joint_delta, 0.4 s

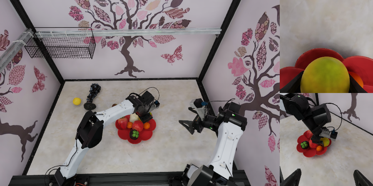R joints -35 64 65 -79 -63 -76, 236 -286 274, 58 68 -44, 75 -66 -2, 92. L joints -49 134 117 -51 1 14, 360 -104 64, 24 -28 -93, -88 -47 -9, 64. Camera -126 -54 888, 64 -1 -77, -2 -100 0

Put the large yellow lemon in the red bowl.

R500500500500500500501 L500500500500500500514
